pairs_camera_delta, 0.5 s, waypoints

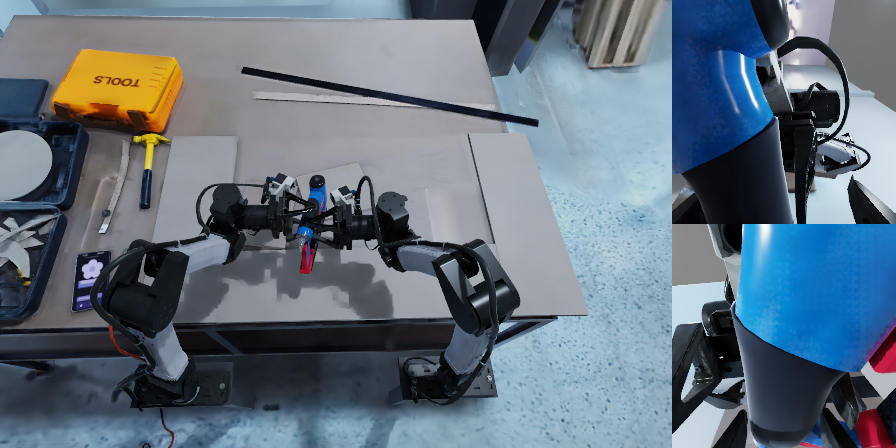R -52 10 882, -100 2 1, 2 56 83, 46. L -58 -13 879, 100 1 1, 1 -47 -88, 89. Camera 985, 1 -47 -89

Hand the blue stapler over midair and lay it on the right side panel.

R: position x=+1 y=-2 z=-9 rotation rx=+3.8 ry=-0.8 rz=+0.0 grip=-45 | L: position x=+0 y=+0 z=+7 rotation rx=-0.9 ry=-1.1 rz=-1.1 grip=-1
